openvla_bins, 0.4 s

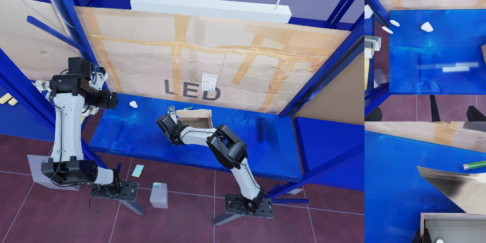R -57 9 1044, -9 -31 95, 100 -7 7, 3. L -318 -82 777, 3 9 100, 99 14 -4, 95. Camera 938, 3 -54 -84

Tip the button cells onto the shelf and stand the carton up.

129 120 116 127 128 128 0 128 128 128 128 128 128 255
